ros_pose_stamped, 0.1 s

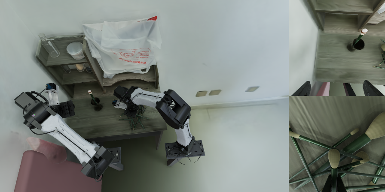R 231 48 33, 3 8 -100, 92 -39 0, 7. L 186 341 274, 56 5 -83, 9 -100 0, 77. Camera -152 -14 965, 47 -2 -88, -8 -100 -2
right_pose: {position: {x: 0.2308, y: 0.0483, z: 0.0331}, orientation: {x: -0.832, y: -0.552, z: -0.034, w: 0.023}}
right_gripper: {position: 0.0074}
left_pose: {position: {x: 0.1856, y: 0.3410, z: 0.2735}, orientation: {x: -0.955, y: -0.042, z: -0.295, w: 0.013}}
left_gripper: {position: 0.0774}

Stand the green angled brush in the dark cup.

right_pose: {position: {x: 0.2416, y: 0.0735, z: 0.0873}, orientation: {x: -0.834, y: -0.533, z: -0.127, w: 0.071}}
right_gripper: {position: 0.0011}
left_pose: {position: {x: 0.1853, y: 0.3412, z: 0.2733}, orientation: {x: -0.955, y: -0.042, z: -0.294, w: 0.013}}
left_gripper: {position: 0.0784}
